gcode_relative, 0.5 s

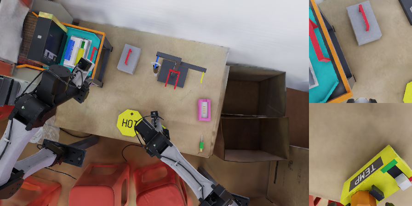R 203 -8 58, 1 1 -100, 39 -92 -1, 46. L 348 295 259, 53 -21 -82, -37 -93 0, 15. Camera 290 26 1010, 6 2 -100, 28 -96 0

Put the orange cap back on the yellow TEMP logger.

T1 G91 G1 X-0.7 Y1.0 Z0.3 A0.0 B0.0 C0.0 S42.0
T2 G91 G1 X0.0 Y0.0 Z0.0 A0.0 B0.0 C0.0 S0.0
